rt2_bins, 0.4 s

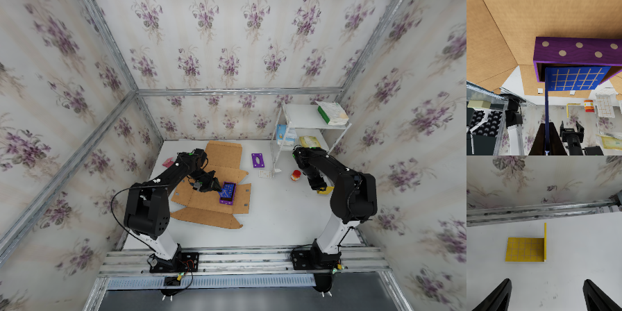R 315 -406 119, -12 -69 -71, -99 13 4, 75. L 281 118 123, -17 -63 -76, 98 -20 -5, 3. Camera -56 59 788, 64 -1 -77, -2 -100 1

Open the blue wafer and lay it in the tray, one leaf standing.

0 128 128 128 128 128 128 47 132 127 125 135 119 128 255
